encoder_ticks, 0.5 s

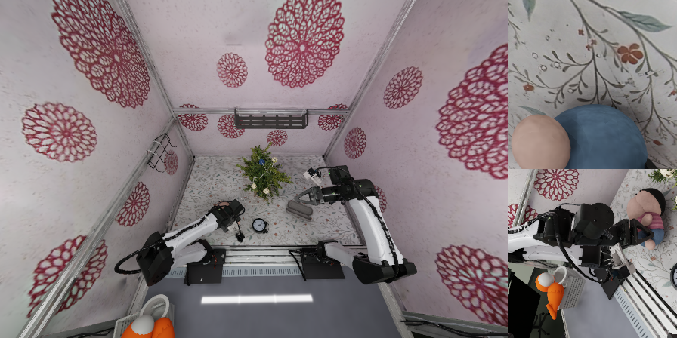R joints 5 66 82 -89 -69 -6, 150 -131 360, 2 94 -35, 43 -32 -84, 88. L joints -45 65 38 -51 -9 98, 161 181 70, 28 -4 -96, -59 78 -21, 55. Camera -132 61 892, 64 -1 -77, -1 -100 1
2111,2803,2983,1036,1262,1975,88,1540,2789,2477,1473,1949,3158,55

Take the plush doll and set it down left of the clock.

2111,2803,2983,1036,1262,1975,89,1540,2801,2479,1454,1949,3158,89
